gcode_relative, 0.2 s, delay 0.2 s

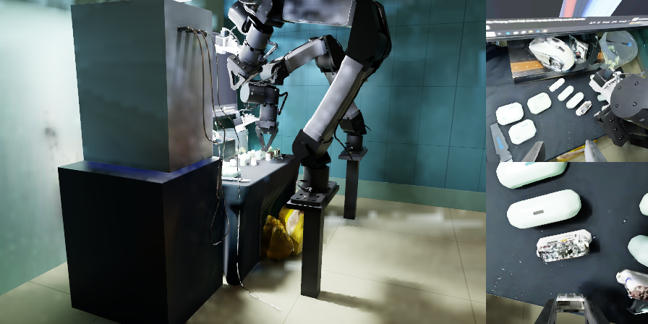R 238 37 55, 5 10 -99, 21 -97 -9, 24. L 260 201 266, 55 -43 -72, -29 -90 31, 34. Camera -209 1203 270, 40 -89 -21, -91 -41 0

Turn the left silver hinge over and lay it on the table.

T1 G91 G1 X-2.2 Y-4.6 Z8.4 A7.7 B0.7 C-3.7 S21.1
T2 G91 G1 X-4.2 Y-14.1 Z-7.9 A-4.2 B-4.0 C-5.4 S33.9
